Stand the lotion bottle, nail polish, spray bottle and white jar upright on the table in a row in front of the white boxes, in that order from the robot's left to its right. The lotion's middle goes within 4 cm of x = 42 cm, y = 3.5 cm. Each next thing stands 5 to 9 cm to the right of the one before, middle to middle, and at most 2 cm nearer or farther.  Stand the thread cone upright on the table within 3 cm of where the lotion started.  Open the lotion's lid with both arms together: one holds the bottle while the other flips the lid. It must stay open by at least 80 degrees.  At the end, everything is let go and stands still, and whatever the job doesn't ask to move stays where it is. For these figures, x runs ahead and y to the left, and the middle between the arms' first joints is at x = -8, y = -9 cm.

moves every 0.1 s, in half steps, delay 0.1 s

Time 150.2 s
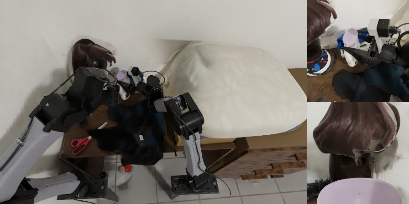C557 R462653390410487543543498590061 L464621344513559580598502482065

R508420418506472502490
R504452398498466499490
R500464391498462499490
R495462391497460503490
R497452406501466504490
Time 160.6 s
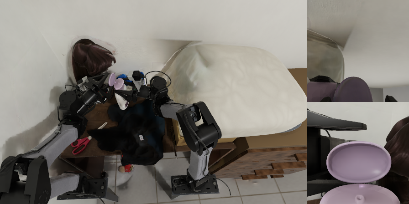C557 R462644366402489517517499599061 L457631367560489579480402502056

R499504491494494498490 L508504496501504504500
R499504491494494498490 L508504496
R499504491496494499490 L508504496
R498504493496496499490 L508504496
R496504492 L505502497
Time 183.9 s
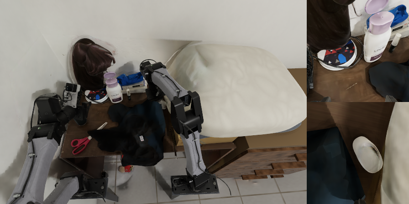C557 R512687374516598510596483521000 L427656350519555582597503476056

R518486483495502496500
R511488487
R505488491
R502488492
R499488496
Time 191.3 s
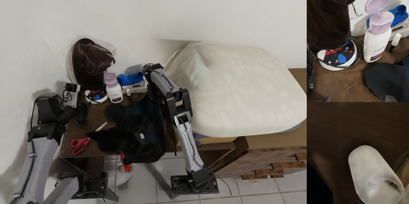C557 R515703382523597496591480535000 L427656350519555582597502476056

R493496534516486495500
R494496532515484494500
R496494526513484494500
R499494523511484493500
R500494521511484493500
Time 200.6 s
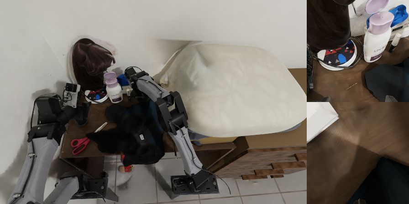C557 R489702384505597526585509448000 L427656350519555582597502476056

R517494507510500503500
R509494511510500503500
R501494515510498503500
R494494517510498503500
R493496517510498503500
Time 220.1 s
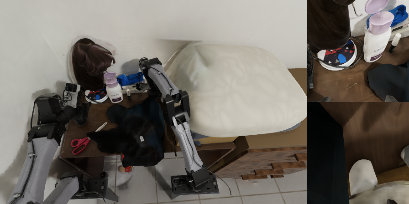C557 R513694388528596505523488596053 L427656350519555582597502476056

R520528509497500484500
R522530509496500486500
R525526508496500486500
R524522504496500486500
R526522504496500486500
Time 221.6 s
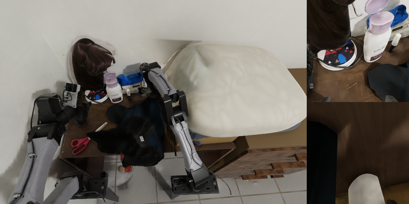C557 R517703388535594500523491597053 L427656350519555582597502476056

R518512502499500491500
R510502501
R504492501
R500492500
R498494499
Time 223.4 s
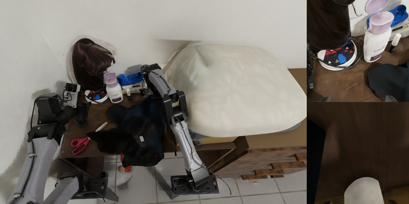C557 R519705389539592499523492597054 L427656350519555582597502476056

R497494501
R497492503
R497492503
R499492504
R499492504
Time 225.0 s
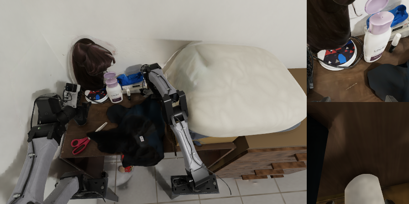C557 R519704388539592499523491597044 L427656350519555582597502476056

hold
hold
hold
R497502501500500500492
R500502500500500500492
hold
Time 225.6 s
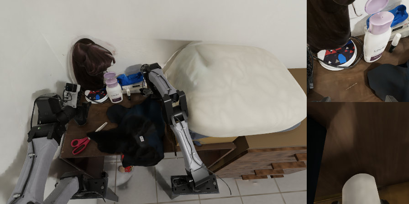C557 R519704389538592500523491597036 L427656350519555582597502476056

R501506498
R501506498
R501504498
R501504498498500499494
R501504498498500499494
R501504498498500499494
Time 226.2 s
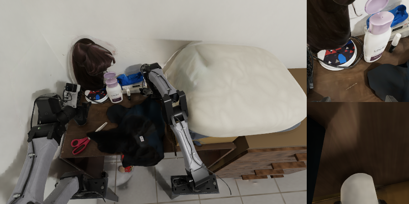C557 R519704389538592500523491597035 L427656350519555582597502476056

R501504498498500499505
R501504498
R501506496498500499490
R501506496
R501506496
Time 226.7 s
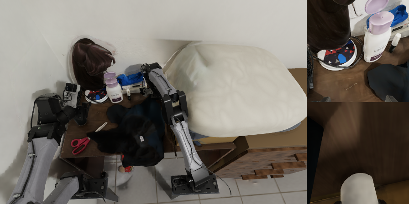C557 R519704389538592500523490597034 L427656350519555582597502476056

R501506496
R501506496
R501506496
R501506496
R501506496
R501506496
R501506496
R501506496
R501506496
R501506496
R501506496
R501506496
R501504496
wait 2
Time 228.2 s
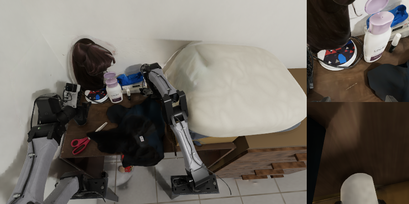C557 R519704389538592500523491597034 L427656350519555582597502476057

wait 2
R499506504498496499490
R496508507497490501490
R492506510497486501490
R491504516499482502490
R488504519501480503490
R486502525501478504490
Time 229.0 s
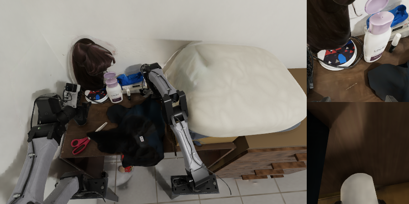C557 R519704389539592500517493598034 L427656350519555582597502476057

R484502529503476505490
R481500532504476508490
R479498531506476508490
R477498532508474509490
R474496536509474511490
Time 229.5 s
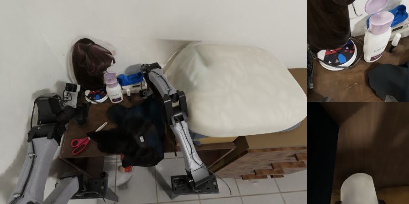C557 R519704390539592501504497600034 L427656350519555582597502476057

R471496537511472512490
R469492538510470514490
R466490539510470514490
R464490541512468516490
R461488542513468519490
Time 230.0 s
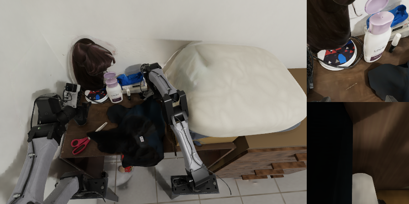C557 R519704391539592503489501599034 L427656350519555582597502476057

R457486543515466519490
R454484544514466521490
R452482543513466523490
R450480545515464524490
R448478542515464524490
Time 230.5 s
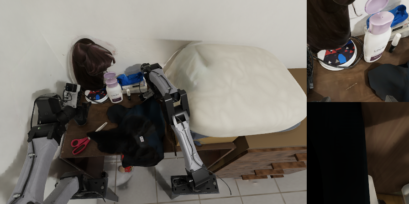C557 R517704392536593508471503596034 L427656350519555582597502476057

R447476542515464524490
R447476542515464526490
R445476539515462526490
R446476537513462525490
R449474534513464523490
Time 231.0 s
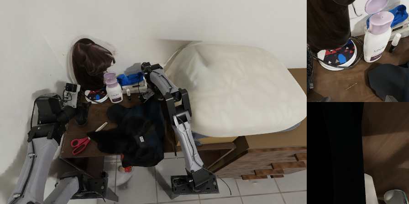C557 R514704395528595514453501588034 L427656350519555582597502476057

R451474528512466521490
R455476523510468520490
R451476520509470518490
R451478516508472515490
R456478513508478513490
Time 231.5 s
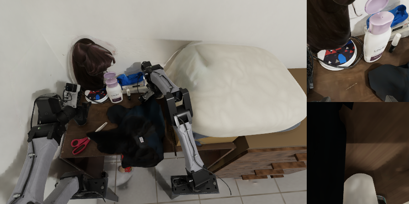C557 R511704397521596518441498581034 L427656350519555582597502476057

R460478512508484513490
R462478513508488513490
R462478513510490514490
R462478513510492514490
R462478513510492514490
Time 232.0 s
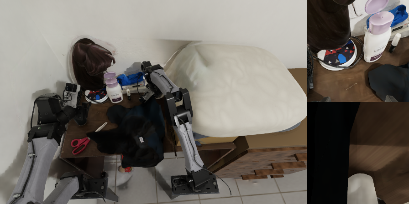C557 R510704397521596519437498578034 L427656350519555582597502476057

R465478512508494513490
R469478511509496511490
R473478512507496511490
R477478512508496509490
R486478510506498506490
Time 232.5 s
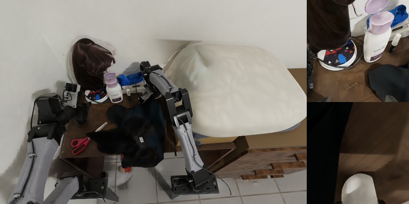C557 R506704397516597520436495576034 L427656350519555582597502476057

R494478511507500504490
R496478511507500504490
R497480510508500502490
R499480510506502502490
R504482508506502500490
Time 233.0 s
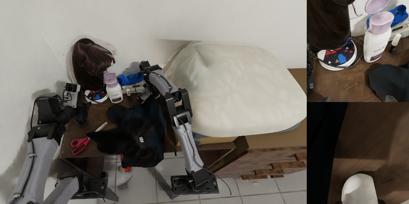C557 R505703397513597520435493576034 L427656350519555582597502476057

R506484506
R506484506
R509492505
R510502501
R511508499
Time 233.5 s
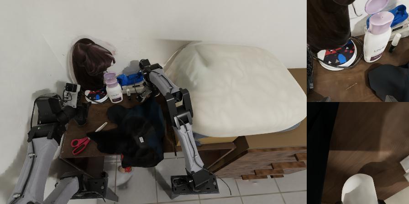C557 R504700398512597523435490575034 L427656350519555582597502476057

R509510499
R508508501
R506506500
R506506502
R504506501
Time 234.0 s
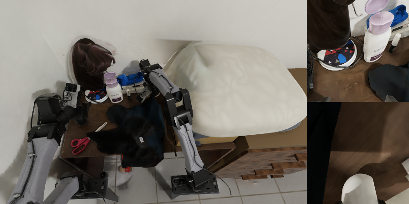C557 R505701397513597522435491575033 L427656350519555582597502476057

R502506501
R502506501
R502506501
R500506500
R504506501500518500490
R508506502500536500490
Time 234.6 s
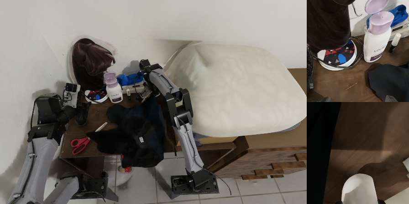C557 R505701398514596523436491576033 L427656350519555582597502476057

R511508506502550501490
R514516502500558500490
R516534490494544498490
R514542483490530497490
R511542480489516496490
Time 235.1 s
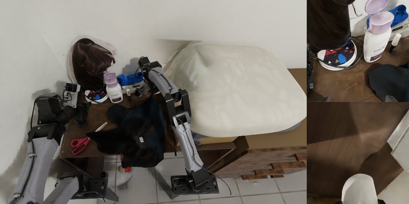C557 R506699401517595525458485589033 L427656350519555582597502476057

R507540483490510497490
R507542483489506496490
R507544483489504494490
R506540487491502495517
R506540487491502495517
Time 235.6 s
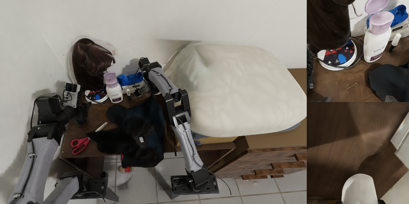C557 R507699400518595524461485591037 L427656350519555582597502476057

R504536489490502497512
R504534489490502497500
R503534490492502498500
R503530490492502498500
R501512492
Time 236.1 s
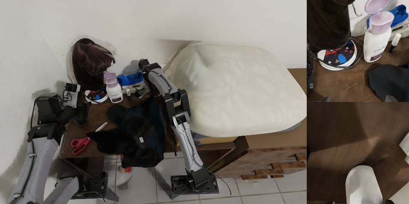C557 R507703400519596521461487591049 L427656350519555582597502476057

R500494494
R498478493
R497466495
R496460492
R497460491
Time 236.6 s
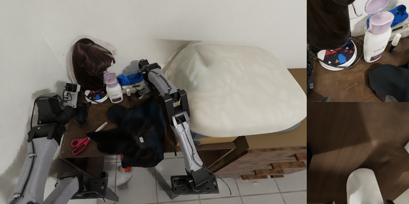C557 R507701399520596521462488592049 L427656350519555582597502476057

R497462489
R495460488
R495460488
R495462484498498499500
R497462476499500502500 L524506518500508500500
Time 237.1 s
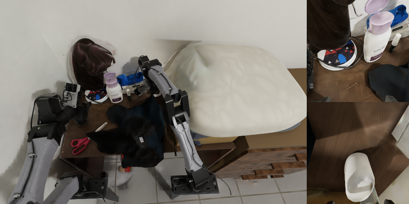C557 R507695399519596521462487592049 L427656350519555582597502476057

R501456471503502503500 L550510535500514500500
R506430462509508511500 L581516560500524500500
R504384470520512521500 L596512580504526499500
R501346471532526538500 L601502592509524499500
R504336468536536552500 L605490599515524499500
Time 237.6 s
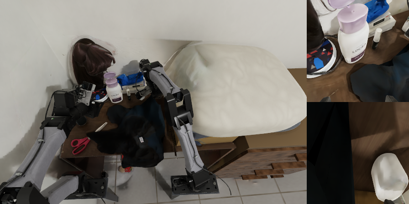C557 R510691390520596518467489594049 L444664358533560572591499459057

R504354455533544561500 L608484602517524499495
R508370454532550565500 L610484603518524497495
R506380456529552566500 L610490601518524497493
R500384456530550569500 L611494599518524497500
R498380455532550571500 L616498596516526497494
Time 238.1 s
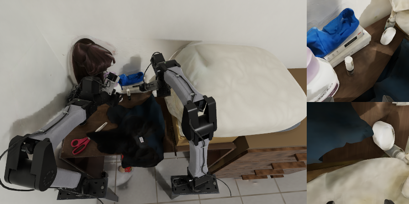C557 R516672378499596528503472596049 L466669374547558566581500442049

R501378452532550571500 L618500595516528495500
R500376454533550572500 L615502592516532495500
R500376454533548572500 L610506588516534495500
R501380452533548572500 L585510582515536494500
R503378453533548572500 L566512576513536494500
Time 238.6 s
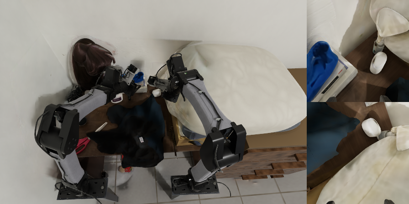C557 R521657365480588544545468583049 L486673393559555560571502429045

R506380449533546572500 L545516561510532495500
R506378449533546572500 L535522549506528496500
R508380448534544570500 L531530533503520497500
R508380448534544570500 L535536522501514498500
R510384449535542568500 L529532509498510499500
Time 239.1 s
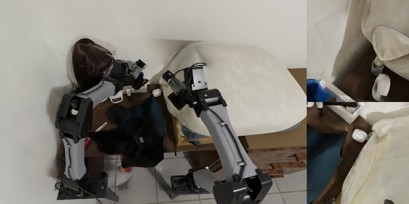C557 R527642353471571564579480558049 L494676402567551554561503421045

R512388449535542566500 L522520505500508500500
R509400459532534557500 L515508505503506499500
R510410468529528547500 L516502503503506499500
R507430485525518533500 L516504503503506499500
R503446497520510521500 L514504502503506499500
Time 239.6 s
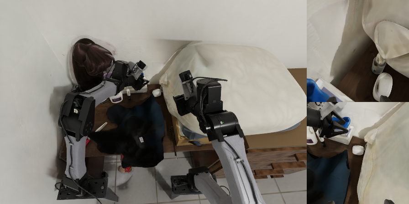C557 R529631344468555577592500538049 L494678403567551553561503420045

R502456501519506512500 L512506502503506499500
R501456503520502509500 L508508501
R501456503521500507500 L504504501
R499456502521500507500
R499458502520500504500 L501494503
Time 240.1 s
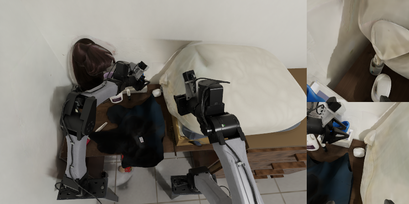C557 R530630344469553579594503535049 L496679403569551552558503419045

R497466501516500503500 L501494503
R497480501510498503500
R497492501
hold
hold
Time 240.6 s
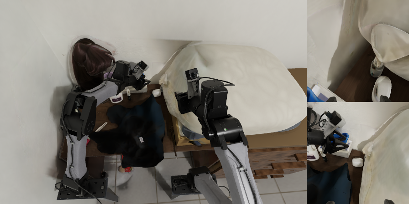C557 R530625344468546583594502535049 L496678403569550552558503419045

R496504499
R499504497
R499502497
hold
hold
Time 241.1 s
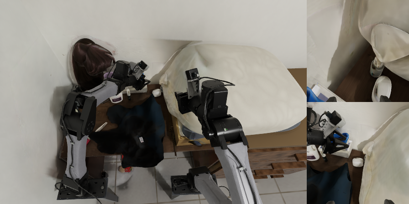C557 R530625344468546582594503535049 L496678403569550552558503419045

hold
hold
hold
hold
L516506501499506504500
L532512504499514508500
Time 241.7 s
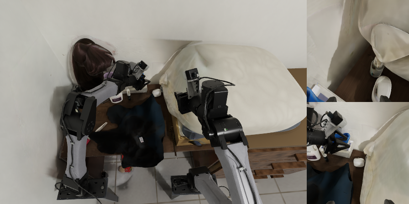C557 R529625344467546582593503536049 L496678404569550552558504419045

L555522505498524514500
L564538496491530520500
L569556489487534521500
L566566484485534520500
L559578481482534515500
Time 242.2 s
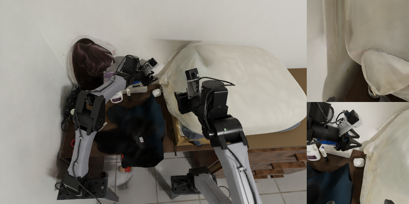C557 R529625344467546582593503536049 L511678409575551543543512411045

L550582481482532511500
L540582481480530504500
L533578483480528498500
L521566481480524496500
L512556481481520494500
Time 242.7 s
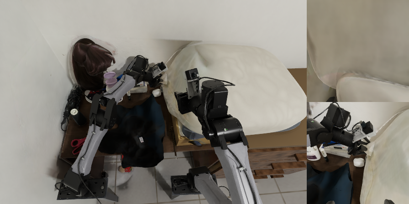C557 R529625344467546582593503536049 L521690411581551528527510404045

L503540478482514498500
L498526480485508499500
L494520479487506502500
L491518482487504502500
L490518484486502504500
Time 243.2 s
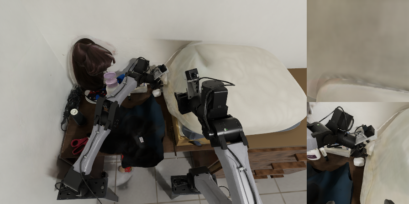C557 R529626344467547582593503536049 L523692410584550523522507403045

L490518484488502505500
L492516487491502503500
L494512492493502502500
L496510492
L497508497
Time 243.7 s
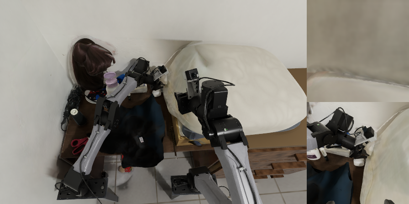C557 R529626344467547582593503536049 L522693407583552519521503402045

L498504499
L497504501
L499502502
L499502502
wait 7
L499502502500498500464
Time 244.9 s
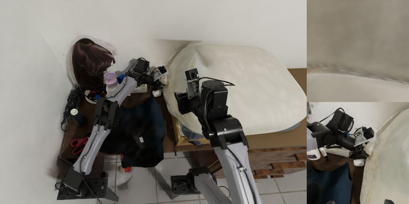C557 R529626344467547582593503536049 L522694407583552518520502402045

L499500502500498500464
L499500502500498500482
L499500502500498500489
L499500502500498500489
L499500502500498500489
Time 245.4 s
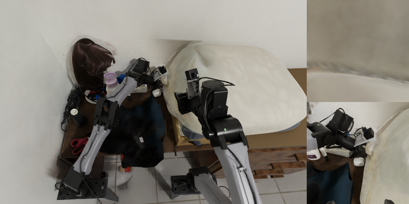C557 R529626344467547582593503536049 L522694407583552518520502402021

hold
hold
hold
L496500501
hold
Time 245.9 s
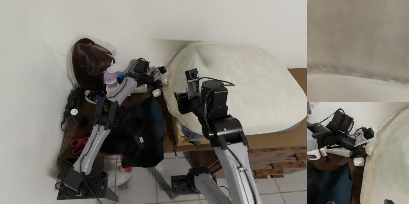C557 R529626344467547582593503536049 L522694407584551518520503402021

L496500501
hold
L496500499
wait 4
L496488499
L496478499
L491466503501498503490
L485456508506498502490
